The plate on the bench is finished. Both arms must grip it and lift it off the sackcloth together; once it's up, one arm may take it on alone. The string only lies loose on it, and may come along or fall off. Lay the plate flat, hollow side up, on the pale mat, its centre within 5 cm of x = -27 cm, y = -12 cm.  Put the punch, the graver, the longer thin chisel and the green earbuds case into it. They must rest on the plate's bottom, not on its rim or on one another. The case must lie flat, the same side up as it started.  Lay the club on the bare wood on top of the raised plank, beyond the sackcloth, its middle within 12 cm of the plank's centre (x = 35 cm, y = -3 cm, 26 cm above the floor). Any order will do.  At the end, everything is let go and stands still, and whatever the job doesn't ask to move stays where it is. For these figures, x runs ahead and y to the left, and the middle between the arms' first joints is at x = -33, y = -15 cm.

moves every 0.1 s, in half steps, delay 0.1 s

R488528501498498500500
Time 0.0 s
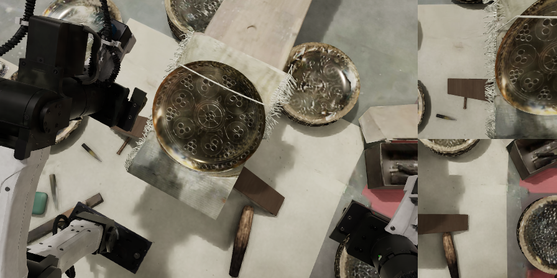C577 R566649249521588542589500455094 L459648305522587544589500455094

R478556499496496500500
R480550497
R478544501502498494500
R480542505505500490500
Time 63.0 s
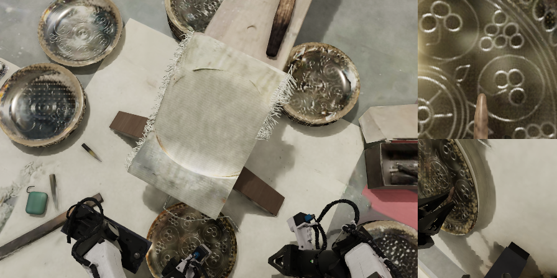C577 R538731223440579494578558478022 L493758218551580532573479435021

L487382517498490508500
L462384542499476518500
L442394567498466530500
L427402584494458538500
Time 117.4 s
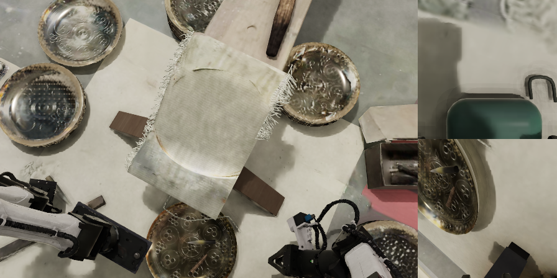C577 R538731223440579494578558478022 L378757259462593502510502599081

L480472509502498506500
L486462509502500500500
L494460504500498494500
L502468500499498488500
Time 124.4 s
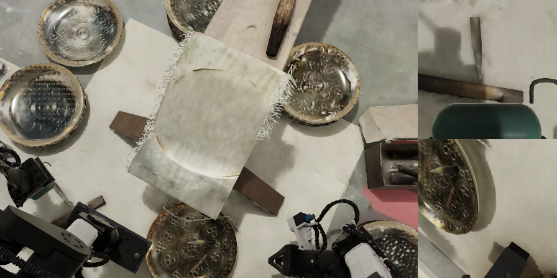C577 R538731223440579494578558478022 L397716269494600504579502562064

L617434483493556484490
L613434484495554486490
L609432484495554486490
L603432484497554488490
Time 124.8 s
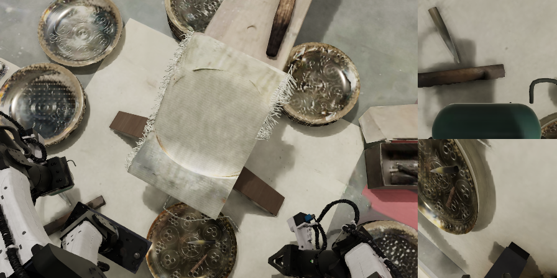C577 R538731223440579494578558478022 L411708270497600504593501536065

L601434482497552490490
L601440476497550490490
L601444472497550490490
L596450466495546490490
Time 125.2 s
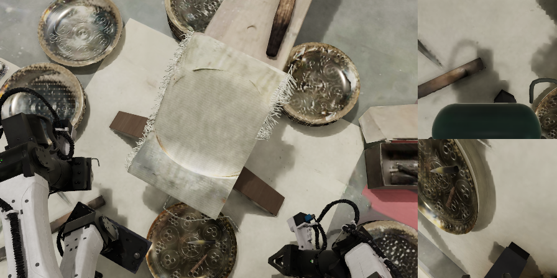C577 R538731223440579494578558478022 L425700272500600506600500503065

L592454463496542492490
L588462459496540494490
L582466455498538494490
L575472450498536496490
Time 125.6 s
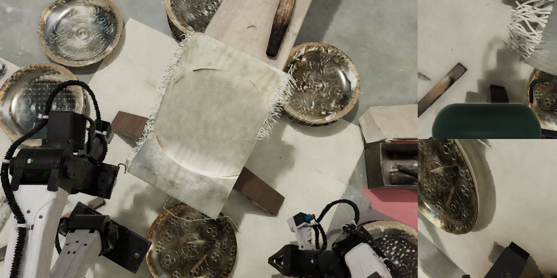C577 R538731223440579494578558478022 L440696270503600507596499472065

L569474448498536496490
L563480442498536496490
L555484441498536498490
L549490437498536498490
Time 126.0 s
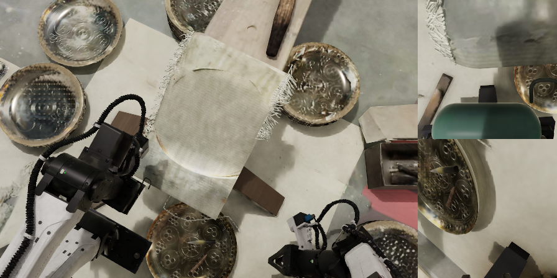C577 R538731223440579494578558478022 L453695265506600506584498446065

L544498435498536500490
L535506438500532500490
L527512444500528502490
L519518453500522502490
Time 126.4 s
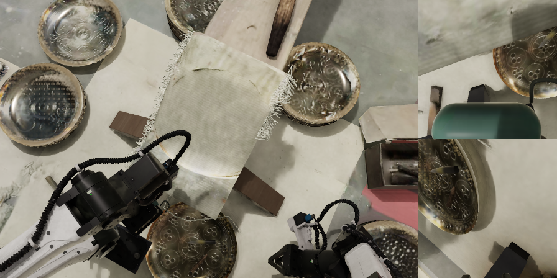C577 R538731223440579494578558478022 L463696256508600503566497425065

L520520459502522502490
L518524463502522502490
L516526467504522502490
L516528471504520504490
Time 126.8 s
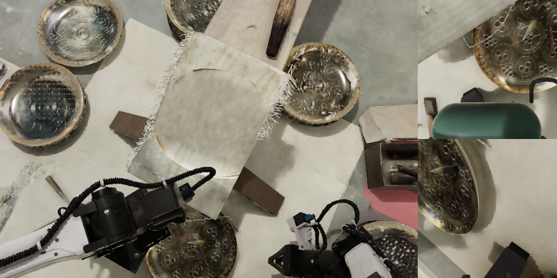C577 R538731223440579494578558478022 L468699248510600502551496414065

L516530473506522504490
L516532473506522504490
L517532475506524502490
L517534475506524500490
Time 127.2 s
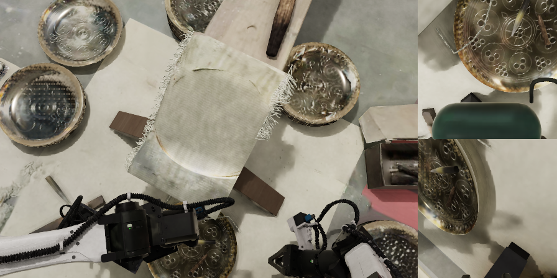C577 R538731223440579494578558478022 L472704242507600500536498407065

L517536477506524500490
L515542475508526502490
L515544477508526502490
L515548477508528502490
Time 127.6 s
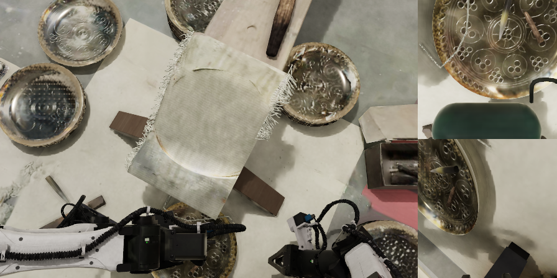C577 R538731223440579494578558478022 L475711237507600500521499402065

L515550479506528500490
L511558479506530500490
L509562479506532500490
L505570480504534502490
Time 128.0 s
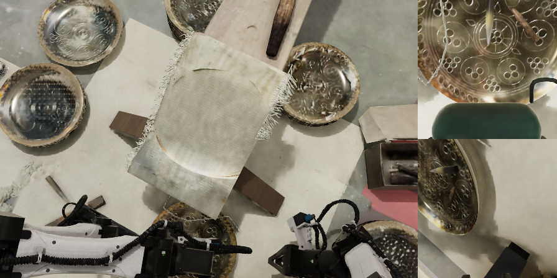C577 R538731223440579494578558478022 L477721232504600500507500400065

L505574480504534502490
L501580482502534500490
L501580484502534500490
L503560488500526498490
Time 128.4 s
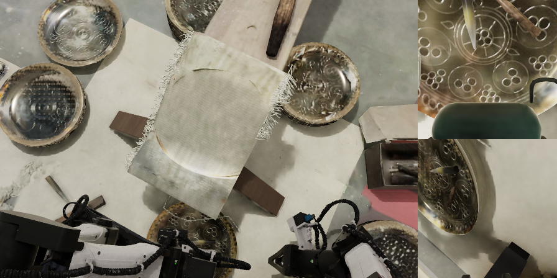C577 R538731223440579494578558478022 L476734229500600501492501400065

L507550490500520494490
L507542490500514494490
L500542492500512496490
L494538494500510500490
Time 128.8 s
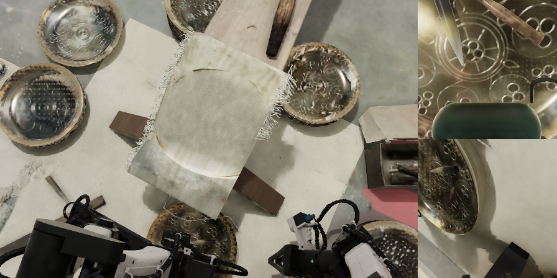C577 R538731223440579494578558478022 L476743227500600500483501401065

L496520496500508498490
L496516496500506498490
L494514498
L486518501
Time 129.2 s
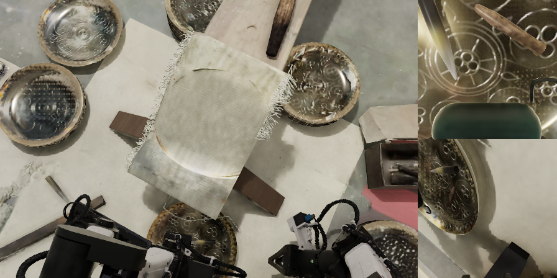C577 R538731223440579494578558478022 L477748226503600500482500402065

L482518501502504506490
L484516499502504504490
L484516499
L484514501
